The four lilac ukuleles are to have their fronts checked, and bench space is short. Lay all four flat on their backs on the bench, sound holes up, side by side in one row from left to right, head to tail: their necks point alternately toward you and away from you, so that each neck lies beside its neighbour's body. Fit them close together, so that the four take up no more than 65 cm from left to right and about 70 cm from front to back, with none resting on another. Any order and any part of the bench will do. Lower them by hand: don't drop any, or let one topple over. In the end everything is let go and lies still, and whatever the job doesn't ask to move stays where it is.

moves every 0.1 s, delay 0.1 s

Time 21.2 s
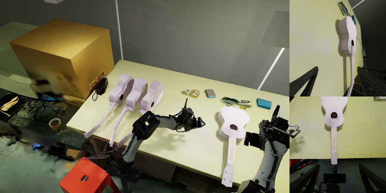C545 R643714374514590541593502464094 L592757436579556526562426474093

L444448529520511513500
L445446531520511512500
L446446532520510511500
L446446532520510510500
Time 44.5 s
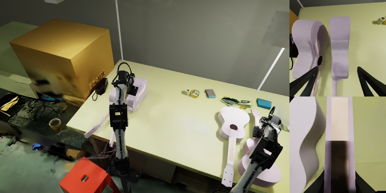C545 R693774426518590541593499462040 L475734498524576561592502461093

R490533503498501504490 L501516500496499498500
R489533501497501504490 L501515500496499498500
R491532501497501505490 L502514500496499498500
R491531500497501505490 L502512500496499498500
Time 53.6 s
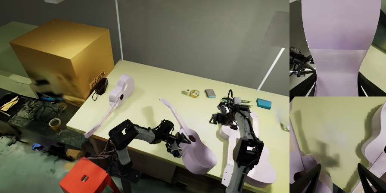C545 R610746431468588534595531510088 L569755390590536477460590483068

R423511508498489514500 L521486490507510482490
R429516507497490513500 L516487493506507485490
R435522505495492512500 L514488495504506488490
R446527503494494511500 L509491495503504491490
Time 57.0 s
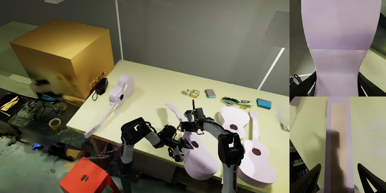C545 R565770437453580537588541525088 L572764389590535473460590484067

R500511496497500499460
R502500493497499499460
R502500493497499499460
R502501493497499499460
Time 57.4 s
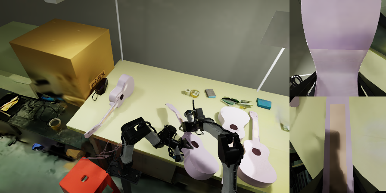C545 R565771437453580537588540525040 L572764389590535473460590484067

R502500495498500499461
R501500495498500500461
R501500495498500500461
R502500495
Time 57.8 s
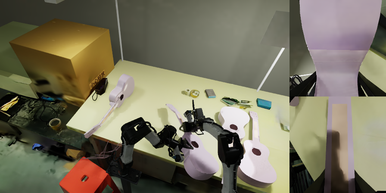C545 R565771437453580537588540525040 L572764389590535473460590484067

R501500495
R501500495
R501500495
R501500495
R501500495
R501500495
R501500495
R499500500500500500490 L499496497500502498527
R498499505502500501490 L499494494499503497527
R498499506 L488489496499504497523
R498499507 L477485496498506497500
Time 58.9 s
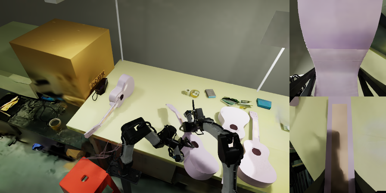C545 R565771437453580537588540525041 L572764389590536474459590484092

R498501505501500501490 L461479500498506497500
R499502503500500501490 L450472504498506495500
R502488500498502501490 L444473513495502496500
R504475498496503500490 L441478518491499499500
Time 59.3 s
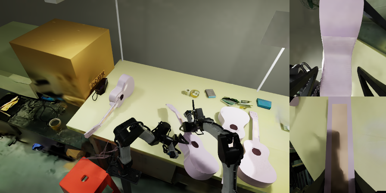C545 R565771437453580537588540525041 L562760395591535476460590481093

R518461501495509498490 L446486523484494501500
R531447507497514495490 L452490523480491502500
R552457513497521491490 L459492522478489501500
R566474515495525488490 L464489524478488500500
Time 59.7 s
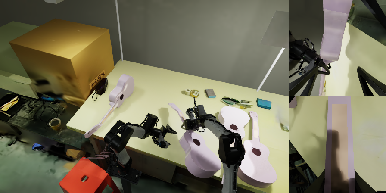C545 R570763438458583536591538518041 L545757409593536488462585464093

R574496514493526485490 L467485526479487498477
R576510512491526483490 L469482528480486497477
R573519516489525482490 L468483528480485496488
R570526520488524481490 L467486527479484495500
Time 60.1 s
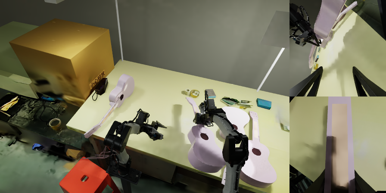C545 R591756443479588543597525496040 L533757422592539502470574440071

R569521525492523481490 L465490526478483495500
R570512525495523482490 L464492527478483494500
R568513525501522484490 L462493528478483494500
R566518526507520486490 L460494528479482494500
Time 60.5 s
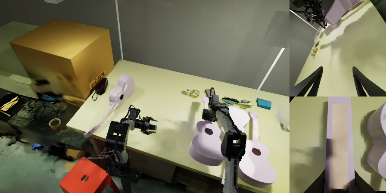C545 R614758454506590543596507472040 L517758436588542519490558419071

R550535515505513490490 L457492527480481494500
R534547510504508493490 L455492526481480494500
R519549505501504496490 L451493526481479495500
R512540504502501497490 L449495525481478495500
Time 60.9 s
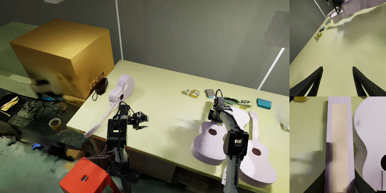C545 R625767454516589543593502463040 L502758445583546532509545411071

R510529507504500497490 L447495524482478495500
R507529506503500497490 L446495522482478495500
R508524506502500497490 L444493520482478495500
R508520506 L442493519482478494500
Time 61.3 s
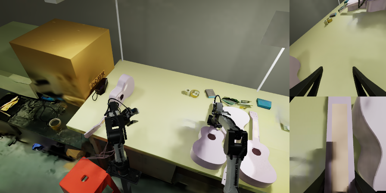C545 R626777453516589542593501462040 L483757455573552545534530411071

R508522505500500497490 L440492516483478494500
R508527502498500497490 L439492514483478494500
R509527503498500497490 L438491509483478494500
R509529503498501497490 L437489507484477494500
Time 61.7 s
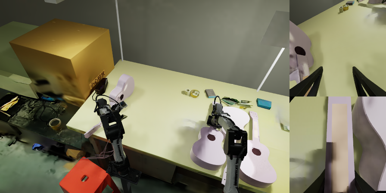C545 R626779454516588544593501463040 L457756463558560555559515421071

R509530502498501497490 L436491503484476493500
R509530501497501497490 L437493500484476493500
R504517501498500498490 L444498500485478493500
R499505500499499499490 L452502500487480493500
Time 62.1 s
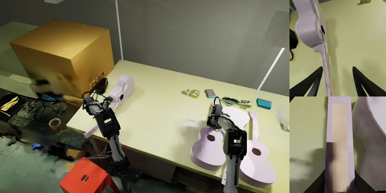C545 R626781454516588544593501463040 L434754465543568559579504438071

R499504500 L472511509491485494500
R499505500 L487518517495490495500
R501505500 L497513517499495497500
R501505500 L499504516503498498500
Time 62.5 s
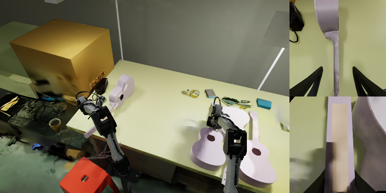C545 R626781454516588544593501463040 L426760466537574556587494451071

R501505500 L502492512506500499500
R501505500 L503487508506501499500
R502505500 L504488507506502499500
R502505500 L504488507506502499500
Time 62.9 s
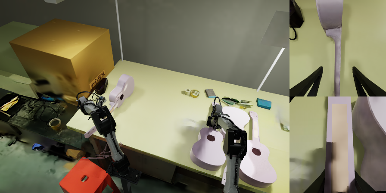C545 R626781454516588544593501463040 L425761467536575556587494452071

R501505500 L504488507506502499500
R501505500 L504488507506502499500
R501505500 L504488507506502499500
R501505500 L504488507506502499500
R501505500 L504488507506502499500
R501504500 L504489507506502499500
R501504500 L504489506505502499500
R501504500 L503491504504501500500
R501504500 L502492503503501500500
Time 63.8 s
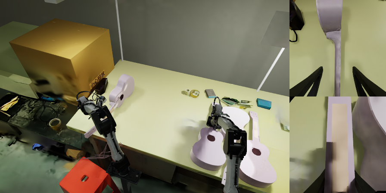C545 R626781454516588544593501463040 L426760468537573558587494451071

R502504500 L501493503
R502504500 L501493502
R501504500 L501493502
R501504500 L501493502
R501504500 L501493502
R501504500 L501493502
R500504500 L501493502
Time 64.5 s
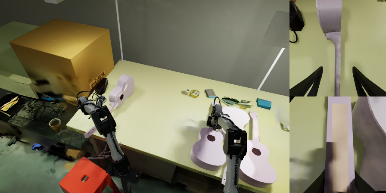C545 R627781454517588544593500463040 L426760468538572558587494450071

R500503500 L500494502
R500503500 L500495501
R500503500 L500495501
R500503500 L500496500
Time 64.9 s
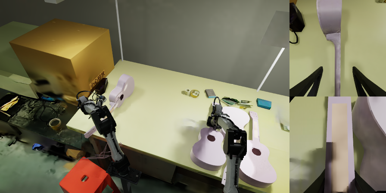C545 R627781454517588544593500463040 L426759469538572559586495450071

R500503500 L500496500
R500503500 L500497500
R500503500 L500497500
R500503500 L500497500
R499503500 L500497500
R499503500 L500497500
R499503500 L500497500
R500503500
R500503500
R500503500
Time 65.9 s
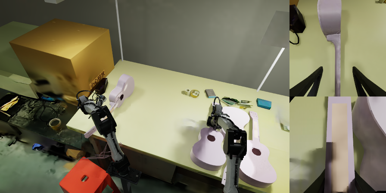C545 R627781454517588544593500463040 L426758469538571559587496450071

R499503500
R500499502501500500523 L500513505498499502489
R502495503502501500523 L501525510496498503489
R501481501503501499520 L504539518495497504494
R499466500504501499500 L506554521493496503500
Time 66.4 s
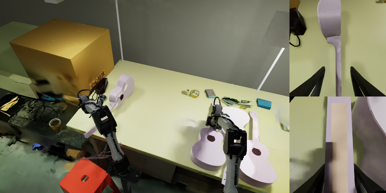C545 R627781454517588544593500463062 L427758471537571560586499449060

R497448495504501499500 L508566522491495501500
R496429493506502499500 L509573520490494500500
R495405493508502499500 L507566517491494500500
R494388494510502498500 L505556514493494501500
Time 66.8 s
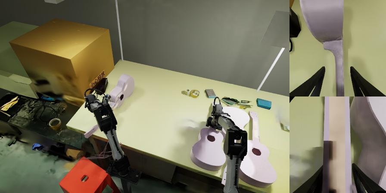C545 R626778450517590539593499463062 L432768480535573559586500449060

R499386489509501499500 L501546509494495501500
R505395480505501499500 L499542503494495501500
R516419461500501501500 L497538498493495500500
R523439445497500502500 L496536494493496500500
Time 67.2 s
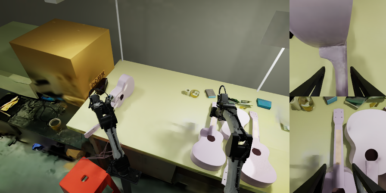C545 R627746450518586547593500464062 L434773486533572561587502450060

R528452438497499502527 L499525490494498498460
R526454442499498502527 L501515487495500497460
R516458454502497502513 L502516487495500497460
R508463463503496502500 L502516487494499497477
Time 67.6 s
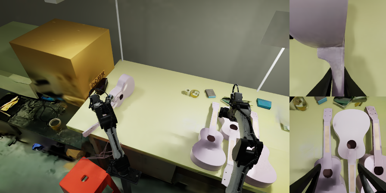C545 R638737435519589542592499461088 L434773486533572561587502451023

R501477481503497501500 L503517488494500497477
R497487497503498500500 L503517487494500497477
R496490502503499500500 L503517487494500497490
R497490501503499500500 L503517487494500497490
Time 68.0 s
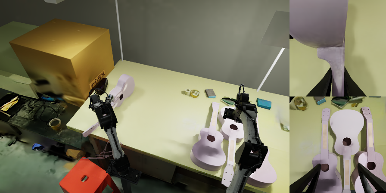C545 R640733430518589542593499462088 L434773486533572561587502451023

R497490501503499500500 L503516487494500497490
R497490501503499500500 L503517487494500497490
R497490501503499500500 L504516488494500497490
R497490501503499500500 L504516488495500497490
R497490501503499500500 L504516488494500497490
R497491501503499500500 L504516488494500497490
R497491501503499500500 L504516488494500497490
R498491501503500500500 L504516488494500497490
R498491501503500500500 L504516488495500497490
R498491501503500500500 L504516488495500497490
R497491501503499500500 L503515489495500498490
R498491501503500500500 L503515489494500497490
R498491501503500500500 L503515489494499497490
R498491501503500500500 L503515490494500498490
R497491501503500500500 L503515489494500497490
R498491501503500500500 L503515489494499497490
R498491501503500500500 L503515489494499497490
R498491501503500500500 L503515489494500497490
R498491501503500500500 L503515489494500497490
R498491501503500500500 L503515490494500498490
R498491501503500500500 L498508497497500499523
R499492501 L493502505501500500523
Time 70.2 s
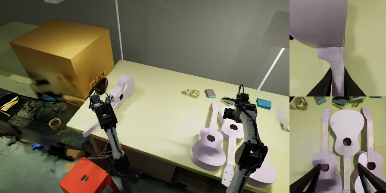C545 R640732430518589543593499463088 L434773486533572561587503450025

R500492500 L489507505500501500520
R500493500 L485511506500502501500
R500495501 L485512506
R501497501 L488513503
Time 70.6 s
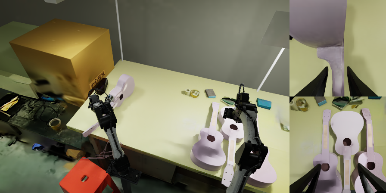C545 R639731430519588544593499463088 L433774486535572561586502449045

R500497501 L496510500498500500460
R500497501 L501507498498499499460
R501497501 L499507499498499500476
R500498501 L499508499498499500478
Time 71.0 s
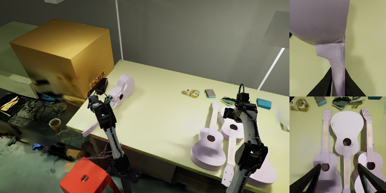C545 R639731430519588544593499463088 L433775486536572560586500448023

R500497501 L498508499498499500478
R500498501 L498508499498499500478
R501498501 L498508499
R500498501 L499508499
R500498501 L499508499
R501498501 L499508499
R501498501 L498508499
R501498501 L498508499
R500498501 L498508499
R501498501 L498508499
R501498501 L498508499
R501498501 L498476508505501501490
R501498501 L498444516512502502490
R501498501 L503413519516503501490
R500498501 L507385523521504501490
R500498501 L525374516521501497490
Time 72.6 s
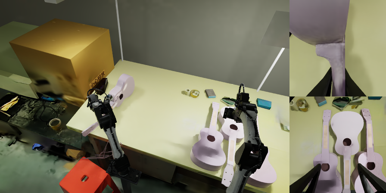C545 R639731430519588544593499463088 L433771485537573558586497449023

L543370508519499492490
L564388498516499487490
L574411492512499485490
L577433488511499481490
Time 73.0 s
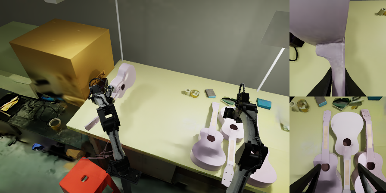C545 R639731430519588544593499463088 L447745484539568563588493453023

L575445488510499480490
L574445492512500477490
L576437496516501476490
L579428500520503474490
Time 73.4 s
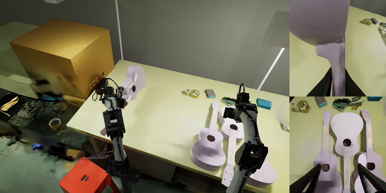C545 R639730430519587545593499463088 L471747474550567555586468460023

L582423502523505473490
L582421504523506471490
L582421503523507470490
L581427503520508469490
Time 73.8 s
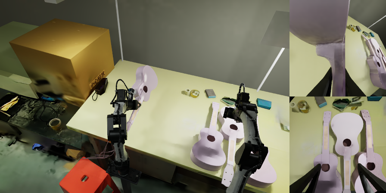C545 R639730430519587545593499462088 L497743470565555552575446462023

L580432502519509469490
L579436501517509469490
L579441500516508468490
L577444501516506468490
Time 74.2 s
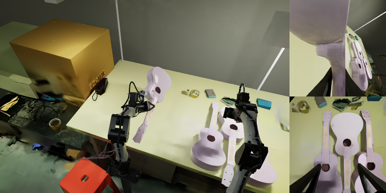C545 R639730430519587545593499462088 L522742465580541544558426464023

L575447500515503468490
L572440497516502467490
L570429495518500465490
L567418490520499462490
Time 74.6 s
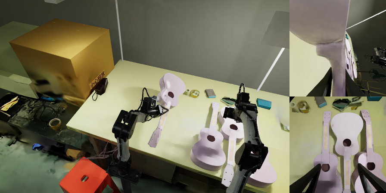C545 R639730430519587545593499462088 L544747459588532535542413473023

L564410485520498459490
L560406478520499455490
L556404473519500452490
L550415468517501452490
